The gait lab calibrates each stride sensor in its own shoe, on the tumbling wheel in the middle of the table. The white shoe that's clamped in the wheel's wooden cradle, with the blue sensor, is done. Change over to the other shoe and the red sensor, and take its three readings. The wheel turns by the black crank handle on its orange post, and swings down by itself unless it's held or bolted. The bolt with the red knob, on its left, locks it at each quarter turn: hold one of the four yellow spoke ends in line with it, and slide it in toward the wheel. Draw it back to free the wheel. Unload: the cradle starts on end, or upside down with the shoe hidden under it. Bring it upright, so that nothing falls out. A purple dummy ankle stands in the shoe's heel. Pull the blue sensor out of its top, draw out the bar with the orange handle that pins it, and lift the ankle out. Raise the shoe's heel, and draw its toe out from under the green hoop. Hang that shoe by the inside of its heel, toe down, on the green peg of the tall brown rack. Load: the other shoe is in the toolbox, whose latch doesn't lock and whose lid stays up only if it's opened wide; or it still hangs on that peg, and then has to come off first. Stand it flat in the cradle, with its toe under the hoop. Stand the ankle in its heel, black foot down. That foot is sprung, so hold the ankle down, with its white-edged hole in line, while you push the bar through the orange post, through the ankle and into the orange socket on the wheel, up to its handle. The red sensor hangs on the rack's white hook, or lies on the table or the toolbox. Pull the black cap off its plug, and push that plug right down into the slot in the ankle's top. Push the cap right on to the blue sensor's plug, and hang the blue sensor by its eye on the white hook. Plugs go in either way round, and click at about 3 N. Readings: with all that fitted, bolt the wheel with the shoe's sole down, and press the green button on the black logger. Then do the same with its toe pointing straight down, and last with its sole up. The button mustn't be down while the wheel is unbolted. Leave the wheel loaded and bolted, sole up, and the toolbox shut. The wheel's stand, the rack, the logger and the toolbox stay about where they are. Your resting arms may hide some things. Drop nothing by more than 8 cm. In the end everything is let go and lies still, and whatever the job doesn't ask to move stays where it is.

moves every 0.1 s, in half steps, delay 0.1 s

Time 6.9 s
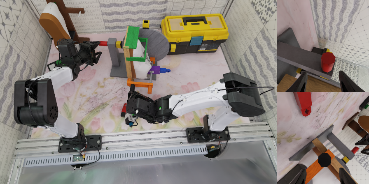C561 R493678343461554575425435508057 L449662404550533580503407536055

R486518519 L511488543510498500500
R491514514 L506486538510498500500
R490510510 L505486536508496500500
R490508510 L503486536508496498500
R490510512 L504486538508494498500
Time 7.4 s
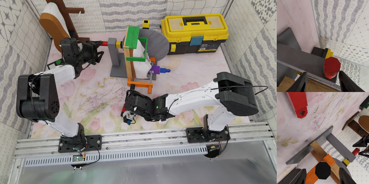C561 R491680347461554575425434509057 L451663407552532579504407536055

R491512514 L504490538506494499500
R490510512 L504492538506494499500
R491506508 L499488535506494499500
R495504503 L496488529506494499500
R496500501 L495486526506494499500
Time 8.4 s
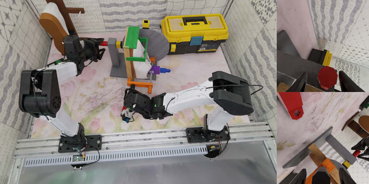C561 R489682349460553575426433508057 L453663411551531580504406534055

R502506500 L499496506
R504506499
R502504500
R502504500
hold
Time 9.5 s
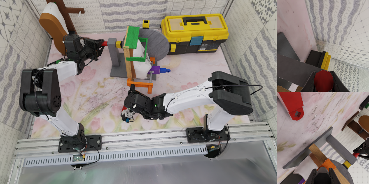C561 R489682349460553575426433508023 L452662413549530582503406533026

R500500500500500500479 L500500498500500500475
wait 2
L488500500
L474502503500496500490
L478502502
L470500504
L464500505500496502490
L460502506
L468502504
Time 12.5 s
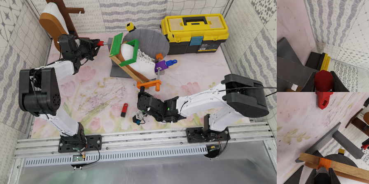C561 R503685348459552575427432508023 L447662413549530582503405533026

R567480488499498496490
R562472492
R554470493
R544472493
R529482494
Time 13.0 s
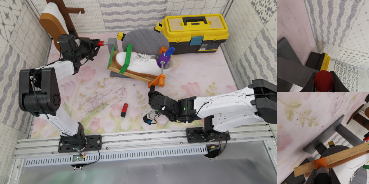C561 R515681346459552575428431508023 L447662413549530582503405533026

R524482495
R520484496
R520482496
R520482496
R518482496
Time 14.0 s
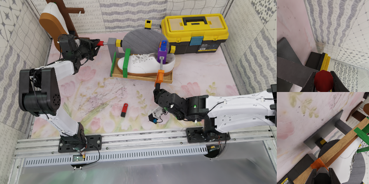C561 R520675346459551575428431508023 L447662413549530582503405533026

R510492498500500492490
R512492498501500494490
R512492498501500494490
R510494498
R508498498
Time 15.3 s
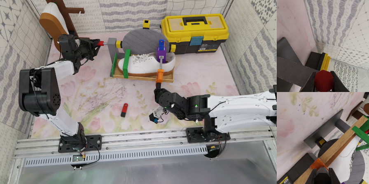C561 R520674346459552575428431508023 L447662413549529582503405532026

R506500499 L581500477497518496490
R506500499 L565500481497514496490
R506500499 L551500481497514496490
R506500499 L543500483497512496490
R506500499 L542500483495512497490
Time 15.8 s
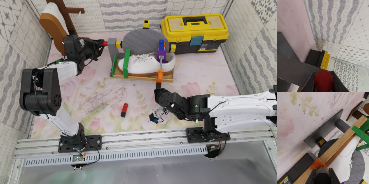C561 R520674346459552575428431508023 L452662413551529581503405532026

R508496498 L541500481495512497490
R510492500 L542500483498512498490
R512488500 L542500483498512498490
R512484500 L542500483498512498490
R514480499 L540500484495512497490
R516476499 L540500484495512497490
R510482498 L538500484498512498490
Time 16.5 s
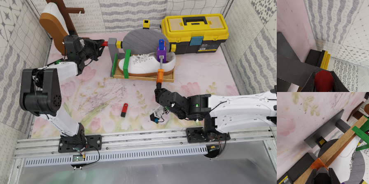C561 R521674346460552575427432508023 L453662413551529581503405532026

R504488499 L538500484498512498490
R498492500 L534500485496512499490
R496498501 L534500485496512499490
R494504501 L534500485496512499490
R492510500 L534500485498512498490
R490510500 L534500485496512499490
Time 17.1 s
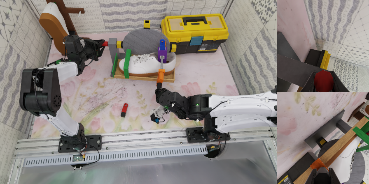C561 R522674346460553575426433508023 L453662413551529581503405532026

R494504501 L540500484498512498490
R498496500 L543500483497514496490
R500494500 L545500483495514497490
L545500483495514497490
L545500483498514498490
L545500483498514498490
L545500483497514496490
L545500483497514496490
L545500483495514497490
L545500483498514498490
L545500483498514498490
R498498500500500502514 L536500485498510498490
R498500502 L528500488498508498490
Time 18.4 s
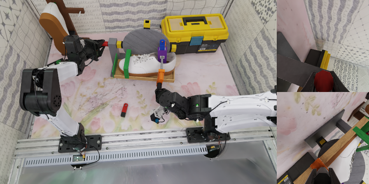C561 R522674346460553575426433508023 L453662413551528581503405532026

R498500502500500500524 L521500492498504498490
R496500503500500500513 L515500493500502500490
R495498505498498500530 L515500493
R495500505498498500524 L515500493
R495500505498498500512 L517500492
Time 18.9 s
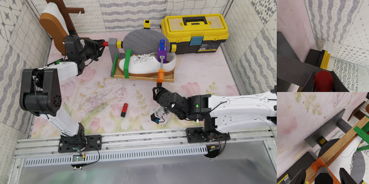C561 R522674346461552576426434508064 L453662413551528581503405532026

R495500503 L517500492
R494500501 L517500492
R494500501 L517500492
R506486478 L517500492
R517470456 L515500493
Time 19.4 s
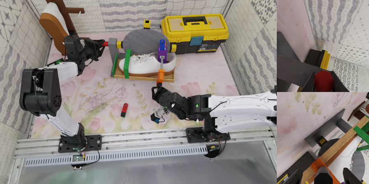C561 R522674346461552576425434507070 L453662413551528581503405531026

R525460444 L515500493
R529444451498510511500 L515500493
R534442465495520517500 L515500493
R531442479493528526500 L515500493
R527438490491534535500 L515500493
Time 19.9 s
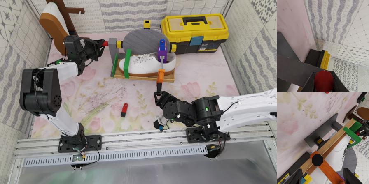C561 R524666335456552573430429508070 L453662413551528581503405531026

R520438500490536541500 L515500493
R516438501491536545500 L515500493
R513440502491536545500 L515500493
R511440502489536547500 L515500493
R509440504489536547500 L515500493
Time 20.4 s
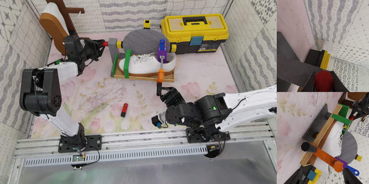C561 R525656333457546577452416524070 L453662413551528581503405531026

R509442506490536549500 L515500493
R510444508492536549495 L515500493
R510446508492534549495 L515500493
R508448511492534549500 L515500493
R509448513492534549500 L515500493
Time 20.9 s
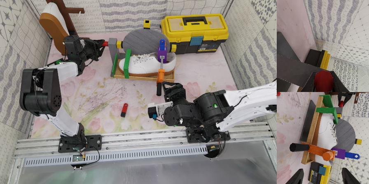C561 R525647334461542582483409538066 L453662413551528581503405531026

R507450515492534551500 L515500493
R507450515494536550500 L515500493
R508454519494536550500 L515500493
R508454521494536550500 L515500493
R511456524496536550500 L515502493
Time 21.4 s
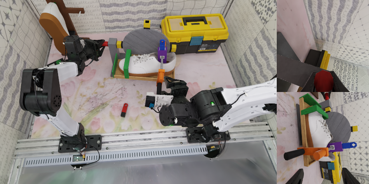C561 R525641335466538586512411544066 L453662413551528581503405531026

R510456527496536552500 L515500493
R508458527496536552495 L515500493
R508462527498536549495 L515500493
R506462529498536549500 L515500493
R506464531498536549500 L515500493
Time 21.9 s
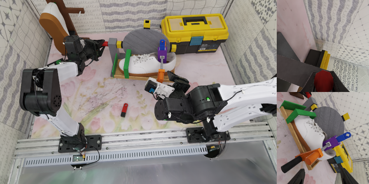C561 R525636340474534591549423542062 L453662413551528581503405531026

R507466533500536551500 L515500493
R505468534500536551500 L515500493
R505470536502534551500 L515500493
R504472538502534551500 L515500493
R502472538504534552500 L515500493
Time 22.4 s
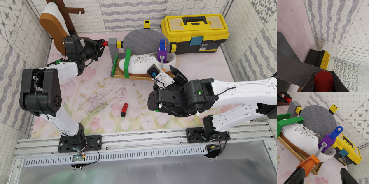C561 R525634346485532594575442531062 L453662413551528581503405531026

R498472539504536552500 L515500493
R496474542504536552500 L515500493
R497476544507536554500 L515500493
R499480545507534554500 L515500493
R497482546508534551500 L515500493
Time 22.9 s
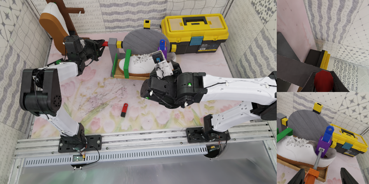C561 R524633354497530595593466513062 L453662413551528581503405531026

R495482548510534551500 L515500493
R494484548510534549500 L515502493
R497484535510524539500 L515500493
R498484531510516527500 L515500493
R501486526508510517500 L515500493
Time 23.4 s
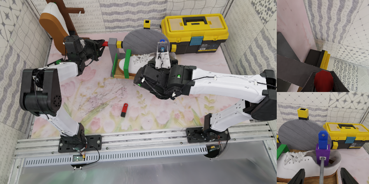C561 R524633362507529595599491495062 L453662413551528581503405531026

R504490528506508511500 L515500493
R505496524505506505500 L515500493
R504500520 L515500493
R504500520 L515500493
R504500520500500502500 L515500493
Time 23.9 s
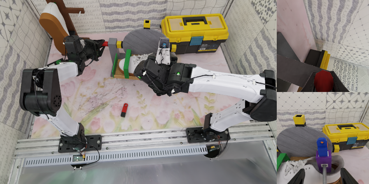C561 R524633367510527596600498490062 L453662413551528581503405531026

R504498518 L515500493
R502496510 L515500493
R501496504 L515500493
R502496500 L515502493
R504496499 L515500493
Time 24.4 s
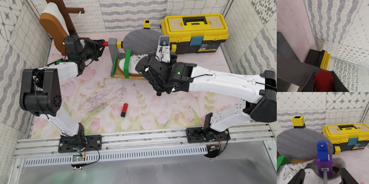C561 R524633370510526596600499490062 L453662413551528582503405531026

R504498499 L515500493
R504498499 L515500493
R504498501 L515500493
R504498501 L515500493
L515500493
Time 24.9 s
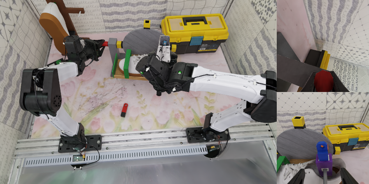C561 R524632370509526596600499490061 L453662413551528582503405531026

L515500493
L515500493
L515502493
R502508518500502492500 L515500493
R502514532501502484500 L515500493
R501514533501500484500 L515502493
R494512532502498489495 L515500493
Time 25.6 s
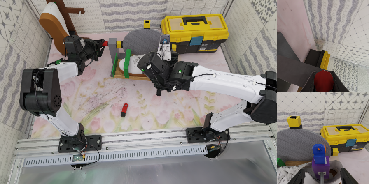C561 R526634373512526596599494489061 L453662413551528582503405531026

R488508531501496494495 L515500493
R490508531 L515500493
R488504523 L515500493
R486508519 L515500493
R488508519 L515500493
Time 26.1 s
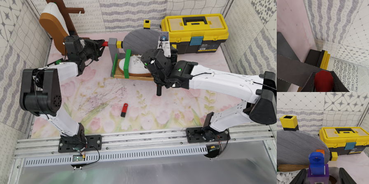C561 R527635378513525596599491489057 L453662413551528582503405531026

R490510520 L515500493
R490512520 L515500493
R488514521 L515502493
R487512517 L515500493
R488510513 L515502493
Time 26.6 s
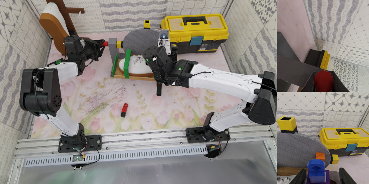C561 R527635381513525596599491489057 L453662413551528582503405531026

R487508507 L515500493
R489508504 L515500493
R489510504 L515500493
R491510504 L515500493
R491508504 L515502493
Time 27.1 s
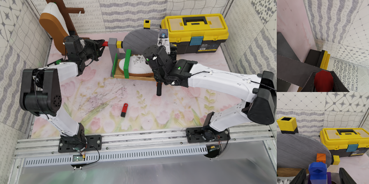C561 R526636382512525596599491490057 L453662413551528582503405531026

R494506501 L515500493
L515500493
L515500493
L515500493
R500500500500500500460 L515500493
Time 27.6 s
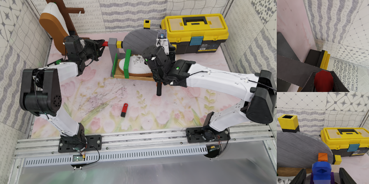C561 R525637382512525596599490490057 L453662413551528582503405531026

R500500500500500500460 L515500493
R500500500500500500463 L515500493
R500500500500500500479 L515500493
R500500500500500500480 L515500493
R500500500500500500480 L515500493
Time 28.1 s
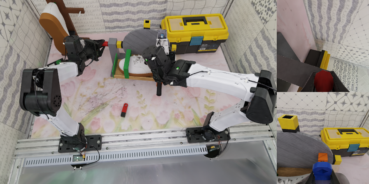C561 R525637382512525596599491490022 L453662413551528582503405531026

L515502493
L515500493
R500486500502502502490 L515500493
R500472500505502503490 L515500493
R502458502506504507490 L515500493
R502444502508504509490 L515500493
R504432501510506510490 L515502493
R504418501513506516490 L515500493
R506420501514508518490 L515500493
R508436500513506514490 L515500493
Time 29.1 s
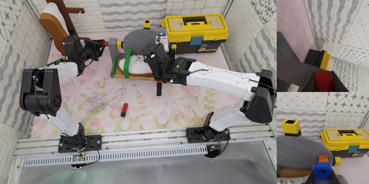C561 R525632383512525596599492490022 L453662413551528582503405531026

R510462498508506509490 L515500493
R509470496507504505490 L515500493
R509472496507504505490 L515500493
R509472496507504505490 L515500493
R509472496505504505490 L515500493
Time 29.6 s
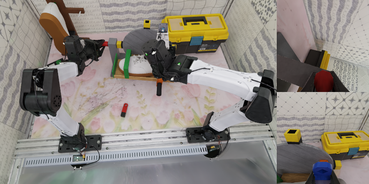C561 R525629383512523597599494489022 L453662413551528582503405531026

R507476496505502505490 L515502493
R504480497 L515500493
R502492498 L515500493
L515500493
R496500501 L515502493
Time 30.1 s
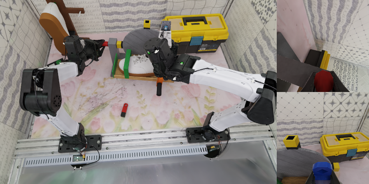C561 R526626383514520597599497487022 L453662413551528582503405531026

L515500493
L515502493
L515500493
R496502501 L515500493
R498502500 L515500493
R498502500 L515500493
R498504500 L515502493
R498504500 L515502493
R498504500 L515502493
R498504500 L515500493
R498504500 L515500493
R498504500 L515500493
R498504500 L515500493
R526494497487500497490 L515502493
R553486491476502493490 L515500493
R569480488472504491490 L515502493
R590492482463504489490 L515500493
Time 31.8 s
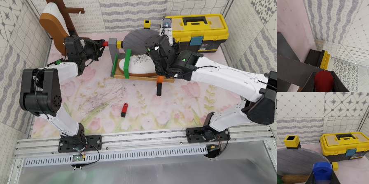C561 R528623382513525596599495488022 L453662413551528582503405531026

R601510475454502487490 L515500493
R581522477460500486490 L515502493
R580536471456498486490 L515500493498502500490
R581550469450498486490 L515502493500500500490
R564542475459498490490 L515500493
